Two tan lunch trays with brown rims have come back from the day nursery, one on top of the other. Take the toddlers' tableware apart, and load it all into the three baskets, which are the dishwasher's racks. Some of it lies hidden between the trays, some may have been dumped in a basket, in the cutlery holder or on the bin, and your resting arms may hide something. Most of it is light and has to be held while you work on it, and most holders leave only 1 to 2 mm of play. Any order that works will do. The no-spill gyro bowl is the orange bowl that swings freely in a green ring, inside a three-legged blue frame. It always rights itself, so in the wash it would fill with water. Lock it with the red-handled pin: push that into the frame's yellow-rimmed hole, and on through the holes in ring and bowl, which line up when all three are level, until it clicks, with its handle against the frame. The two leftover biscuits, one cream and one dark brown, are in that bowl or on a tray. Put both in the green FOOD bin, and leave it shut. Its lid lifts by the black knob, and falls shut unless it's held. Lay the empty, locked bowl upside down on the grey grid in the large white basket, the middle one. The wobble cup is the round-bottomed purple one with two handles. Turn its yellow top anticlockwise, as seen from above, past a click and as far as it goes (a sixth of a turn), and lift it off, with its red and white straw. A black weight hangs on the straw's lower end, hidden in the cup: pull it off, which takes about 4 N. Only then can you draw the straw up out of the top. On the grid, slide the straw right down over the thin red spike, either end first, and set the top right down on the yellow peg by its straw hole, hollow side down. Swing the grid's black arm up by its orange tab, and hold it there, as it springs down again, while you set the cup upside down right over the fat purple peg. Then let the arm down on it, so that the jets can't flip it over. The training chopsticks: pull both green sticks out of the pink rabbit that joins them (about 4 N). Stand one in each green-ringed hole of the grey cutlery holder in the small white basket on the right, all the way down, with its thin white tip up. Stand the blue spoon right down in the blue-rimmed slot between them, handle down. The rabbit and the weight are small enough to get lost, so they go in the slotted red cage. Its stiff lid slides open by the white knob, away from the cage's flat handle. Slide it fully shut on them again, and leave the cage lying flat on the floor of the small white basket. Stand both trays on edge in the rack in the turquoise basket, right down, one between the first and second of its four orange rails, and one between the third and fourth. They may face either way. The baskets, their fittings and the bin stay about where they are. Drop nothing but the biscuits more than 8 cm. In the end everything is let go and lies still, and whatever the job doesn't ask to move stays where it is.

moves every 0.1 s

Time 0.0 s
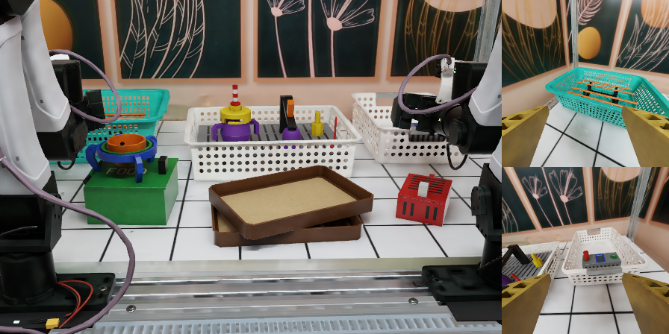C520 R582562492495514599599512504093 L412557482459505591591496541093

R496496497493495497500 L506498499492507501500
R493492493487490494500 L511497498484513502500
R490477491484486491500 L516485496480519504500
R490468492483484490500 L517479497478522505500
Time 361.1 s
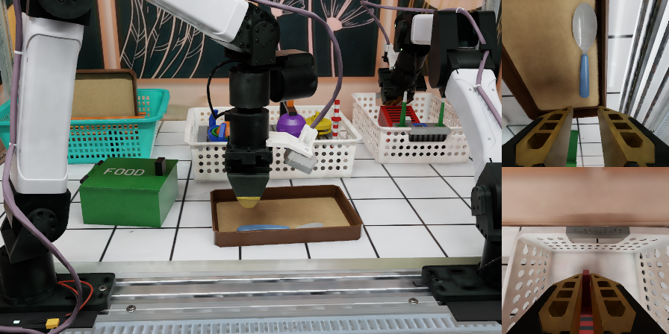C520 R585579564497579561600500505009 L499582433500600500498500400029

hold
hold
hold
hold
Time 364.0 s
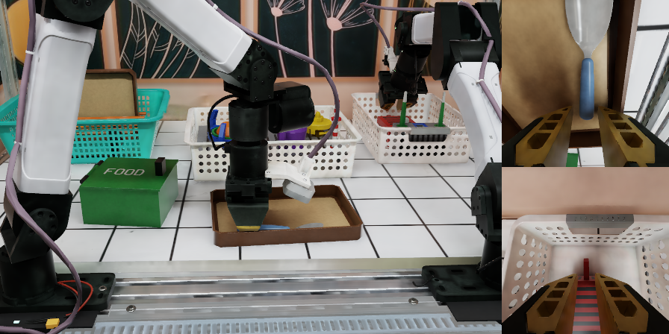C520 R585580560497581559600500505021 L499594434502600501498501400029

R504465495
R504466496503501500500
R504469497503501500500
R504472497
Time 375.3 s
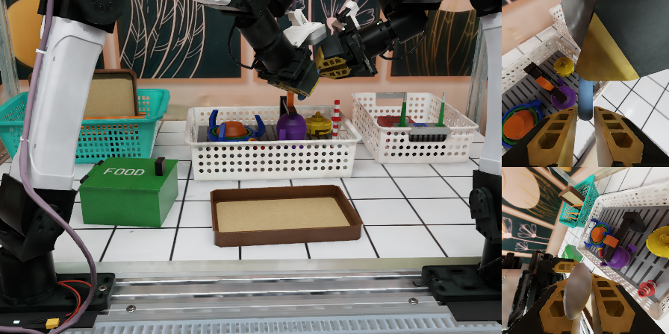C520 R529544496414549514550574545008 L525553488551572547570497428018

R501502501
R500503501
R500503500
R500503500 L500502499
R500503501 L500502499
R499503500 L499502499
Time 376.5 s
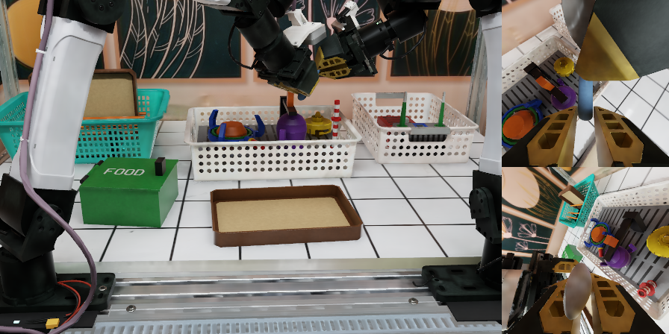C520 R529544496414550513550574545008 L525553488551572547570497429018

hold
hold
hold
L500500500500500501517
L500500500500500501517
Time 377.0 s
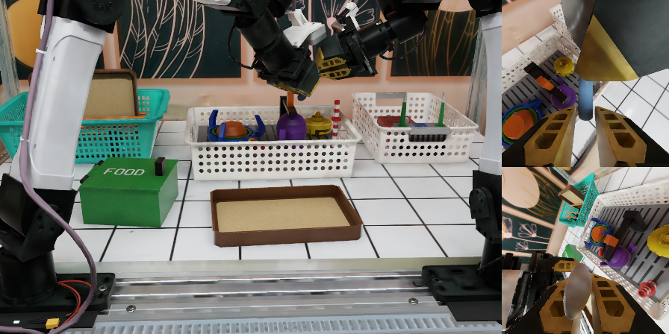C520 R529545496414550512550575544008 L525553488551573547570497428027

L495493494500500501513
R500497500 L489486489
R500495500 L485479485
R500495500 L480473482
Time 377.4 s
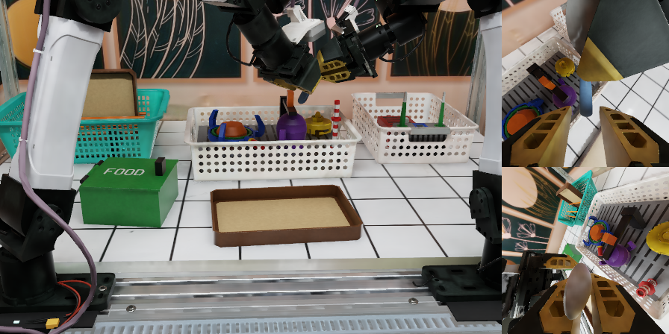C520 R529546496414550512550575543008 L524550487551572547569498428033

R500495500 L483479484
R500495500 L487490487
R500496500 L490502490497499502500
R500496500 L491507491496499503500
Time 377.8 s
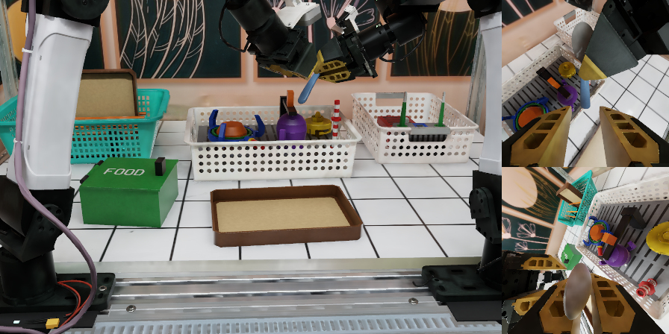C520 R530546496414550512550575543008 L522544486552570549569498428033

R500496500 L492506492496499503500
R500496500 L493503493497499502500
R500496500 L494502493
R500496500 L495500495
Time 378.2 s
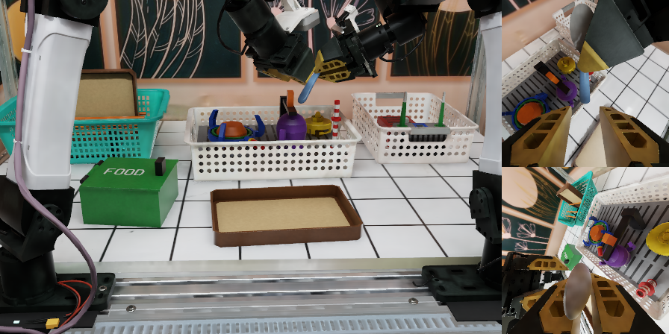C520 R529545496414550512550575543008 L520546484550573547569498428033

R500497500 L497498497
R500498499 L498497500
hold
hold
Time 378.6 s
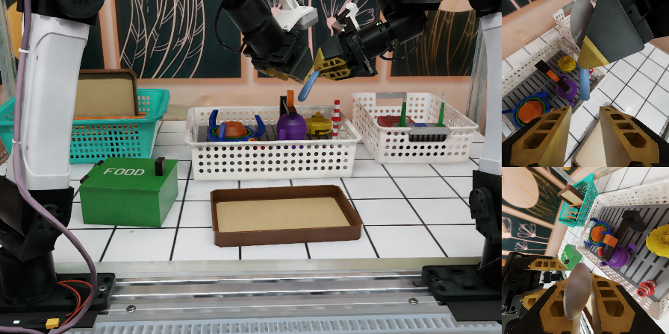C520 R529544496414550513550574544008 L520546483550573547569498428033

hold
hold
R523503502499508492493 L495521488496509513500
R546506503499515483493 L490541476492518527500
R569506507503522474493 L486559466488528538491
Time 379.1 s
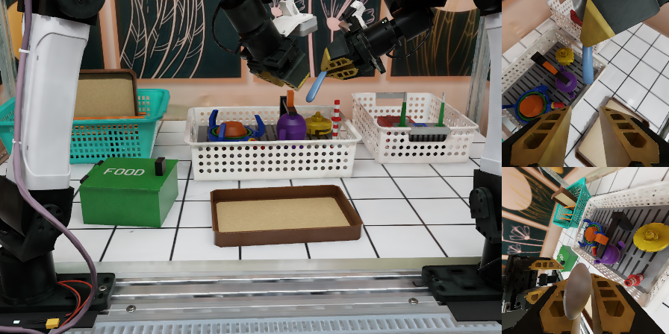C520 R536544497420556521559569541008 L517549480545580541564503424032

R584508510506524467493 L485571463485535543491
R587512517511523463493 L483582459482540545492
R587516524513521460493 L479584457479542545500
R587518530515519457493 L480572465480537537500
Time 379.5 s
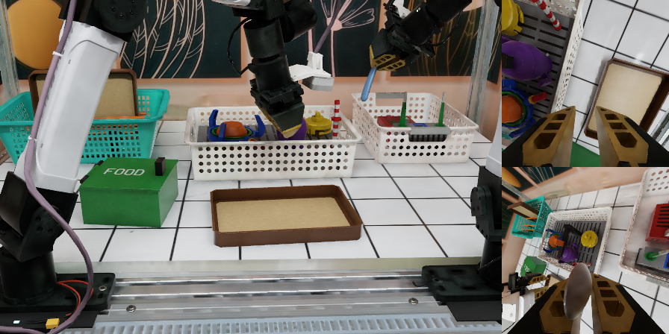C520 R561545502450574545586540530008 L515569470520597516532509406023

R588514535517517455493 L482560473482532529500
R582508544519522463493 L485539482487522519500
R577501552521527471493 L488524487491514513500
R557507548518525483493 L493514491494509508500
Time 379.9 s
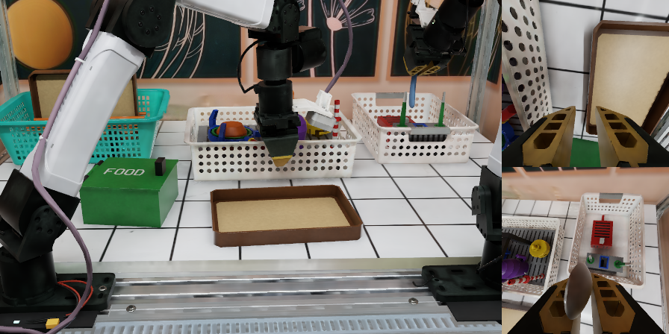C520 R582548512485576563599506515008 L512579466507600504513503401023

R540514542515522492493 L496512494496506507500
R525526529508515498493 L497513494496505506500
R517536519503510500493 L497513494496504506500
R513528514501507499493 L497513494496504505500
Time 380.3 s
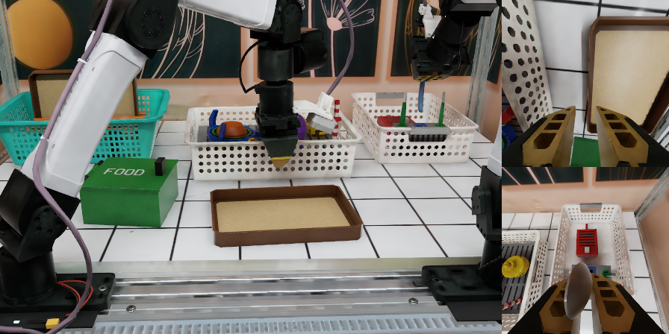C520 R587554518495571570600502505008 L511580466504600503510502401023

R511517512502505499493 L497510495496502504500
R510508512502505499493 L498505497498501502500
R510508511501504499493
R509509509500504499493
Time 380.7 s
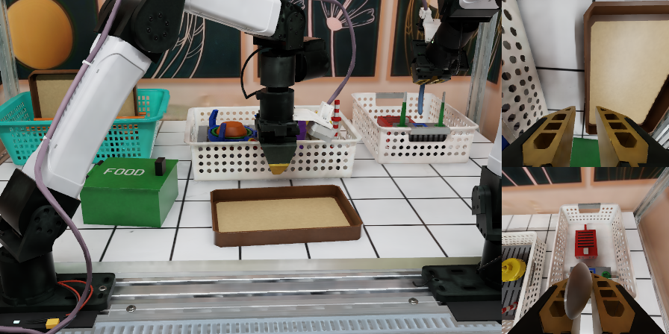C520 R588555519496570571600502503008 L511582465501600500508500400023

R509510508500504499493
R508509507500503499493
R506505504
R503502502
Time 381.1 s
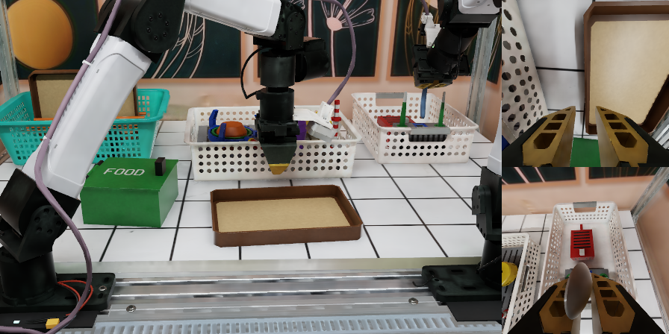C520 R590557521499570571600502500008 L511582465501600500508500400023

hold
hold
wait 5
R499504499498500500493
R498507499
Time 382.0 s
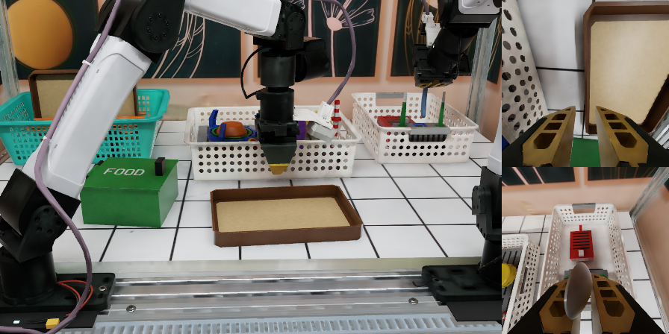C520 R590557521499570572600501500008 L511582465501600500508500400023

R497509499497499500493
R497508499
R497506499
R497504499
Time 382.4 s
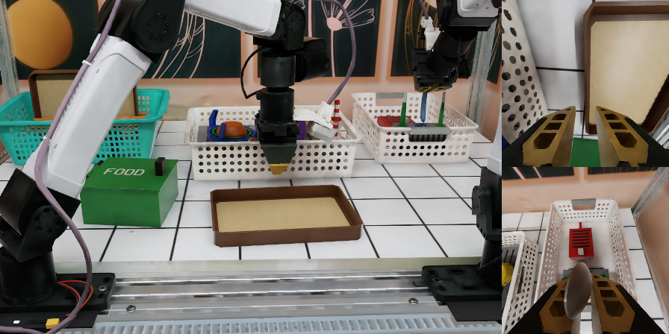C520 R590560521499571570600502500008 L511582465501600500508500400023

R497505500498499500493
R497507500
R497508501497499500493
R497507501
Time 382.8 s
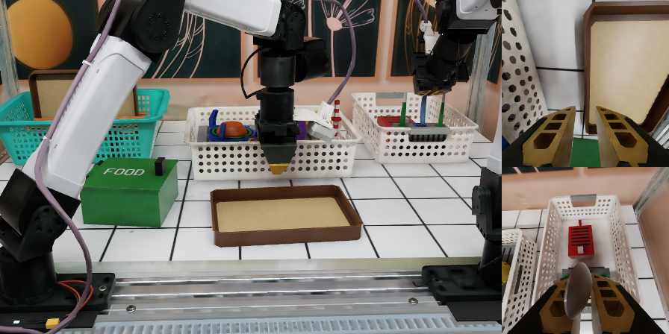C520 R590562521499573569600502500008 L511582465501600500508500400023

R497507501
R497505501498499500493
R497506501
R497507500500499500493
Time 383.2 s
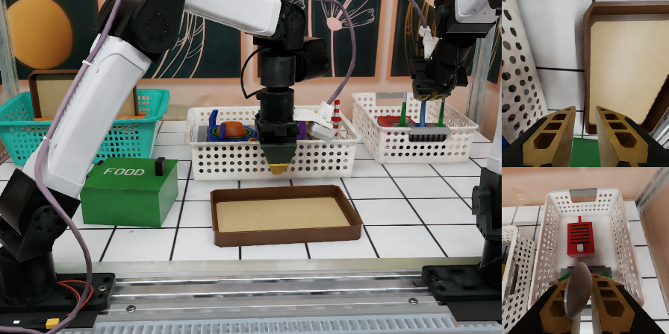C520 R590564521499574568600502500008 L511582465501600500508500400023

R497508500502499500493
R497508499
R497506500503499499493
R497503502505499499493
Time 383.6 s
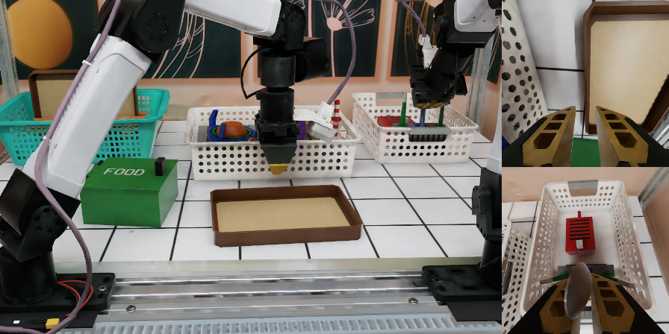C520 R590569520499574568600502500008 L511582465501600500508500400023

R497503502505499499493
R497502502505499499493
R497500502504500499493
R497501503504500500493
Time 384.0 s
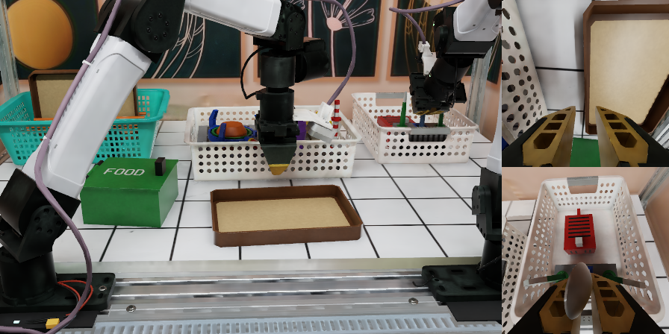C520 R590572520499572569600501500008 L510582465501600500508500400023

R498501503503500500493
R498503503
R497505503
R497508502
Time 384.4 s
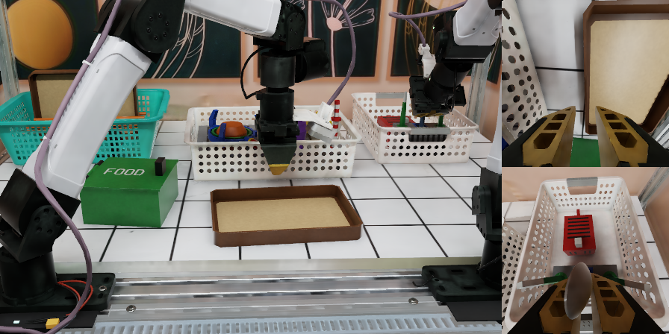C520 R590573520499571571600501500008 L510582465501600500508500400023

R497509501
R497508501
R496507502
R496506503
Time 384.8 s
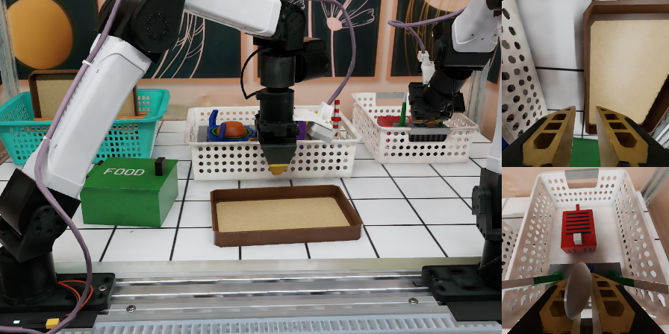C520 R590576520499571570600502500008 L510582465501600500508500400023

R497503502
R497501502
R497501501
R497501501
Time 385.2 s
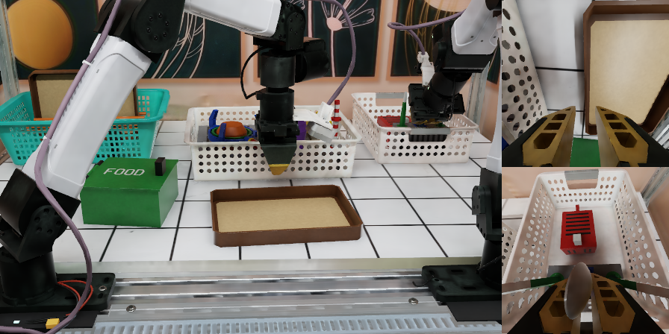C520 R590576520499570571600501500008 L510582465501600500508500400023

R497501500
R497501500
R498501500
R498501500
R498501500
R498501500
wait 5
R498501499500499500514 L499510501
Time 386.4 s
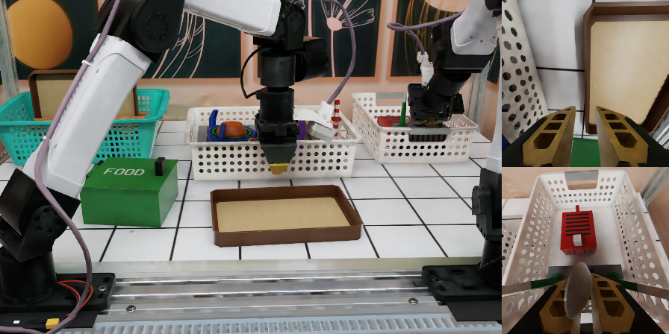C520 R590576521500570571600501499008 L511582465501600500508500400023

R497501499500499500512 L498519502500498500500
R499496492499499500509 L498526502
R501488485 L500527503
R503479480 L501524505
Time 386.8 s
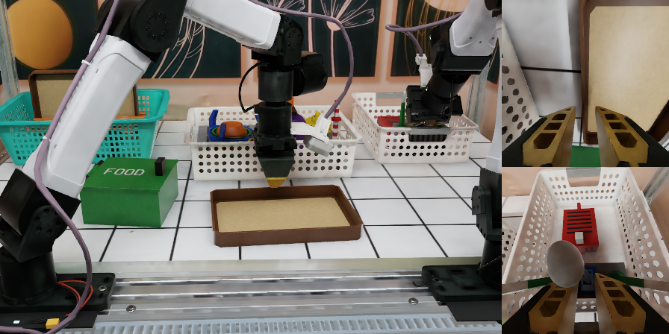C520 R589577519499571571600501500019 L509588464501600500509500400023

R503474476 L501521505
R503469478 L501519504
R503471484 L500516504
R502475486 L500513503
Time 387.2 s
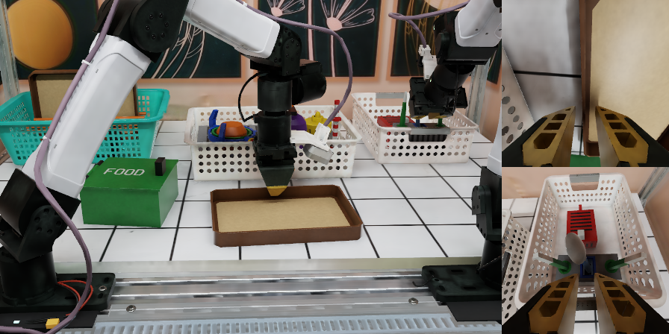C520 R589572515499571571600501500019 L510592464502600501509501400023

R503479487 L499511503
R503480488 L498510502
R503477489 L497510501
R503475490 L497510501
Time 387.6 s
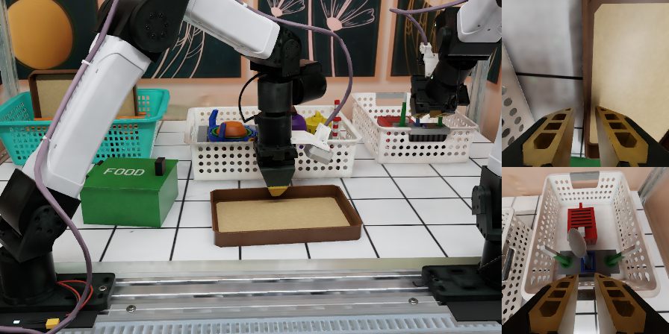C520 R589571513499572569600501500019 L510592465503600502509501400023

R503474491 L497509501
R503474492503500500500 L497509501
R504476494503500500500 L498509500
R504477496503500500500 L498509499
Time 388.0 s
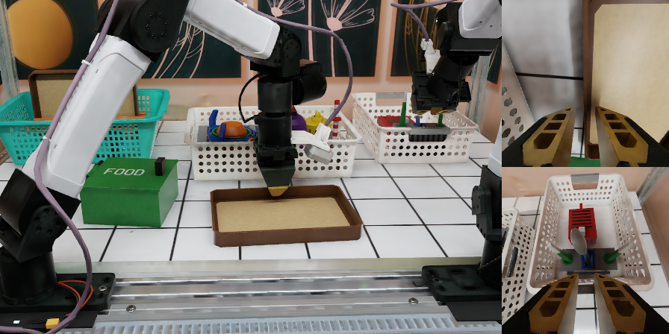C520 R588569511499572569600501500019 L510592465503600502509501400023

R504479496503500500500 L499508499
R504479497503500500500 L499507499
R504479498504500500500 L499505500
R504479498504500500500
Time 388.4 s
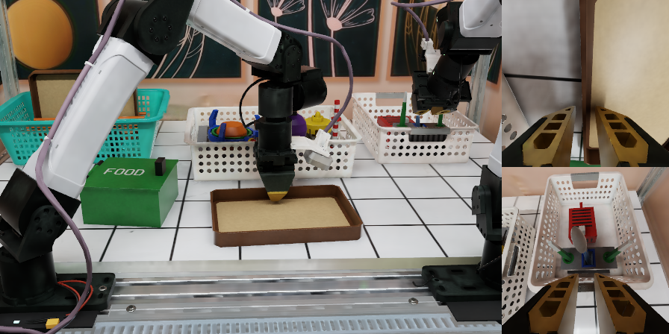C520 R588569511499573569600501500019 L510594464501600500509500400023

R504480499504500500500
R503487500
R501494501
R499497502
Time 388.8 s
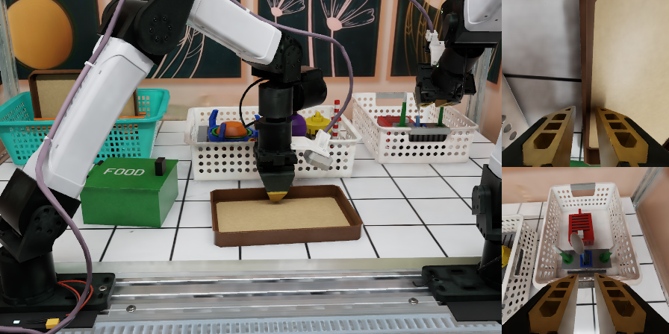C520 R590564510500571571600502499019 L510594464501600500509500400023

R499497502
R500498502
hold
hold
hold
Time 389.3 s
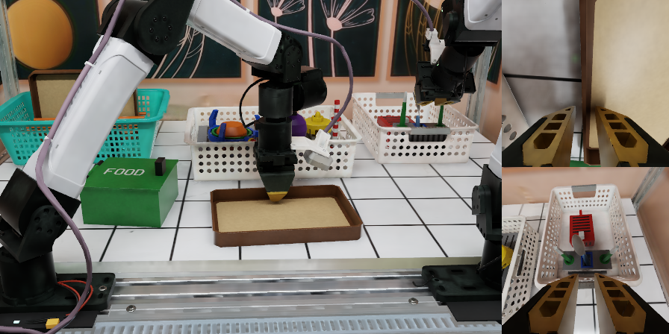C520 R589564510499570571600502500019 L510594464501600500509500400023

R486480494503490504510 L500499500500500500477
R471460488507481508510 L500499500500500500477
R452438488514469510527 L500499500500500500493
R438424491519460510522
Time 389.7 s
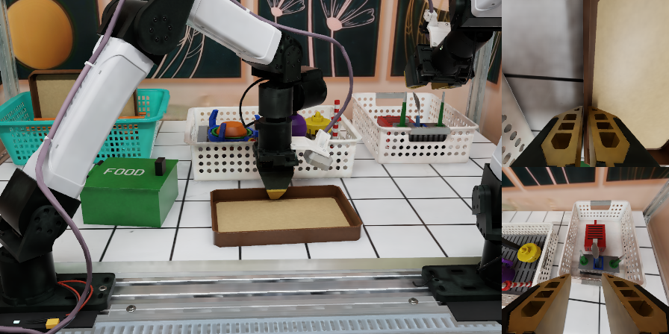C520 R582551508482563576598507518044 L510594464501600500509500400003

R431426492522455509521
R429433490522454508510
R438449488518460507505 L499485499
R447457488516466505500 L498472498499500501497
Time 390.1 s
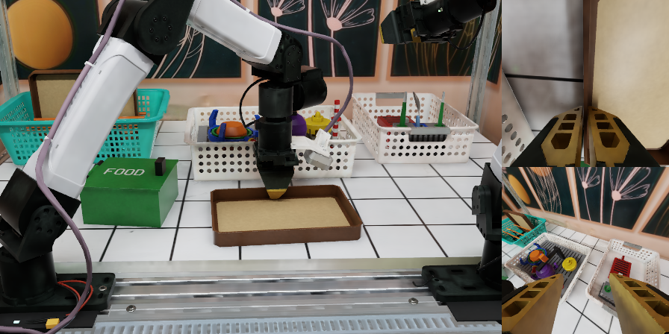C520 R566530508449543574583505555059 L510594465502600501509500400004

R464474490510477503500 L498458499499499501497
R477488493506486502500 L496449499499499500497
R485499496502492502500 L479442506500491496497
R488502497500495501500 L462437514500484491497
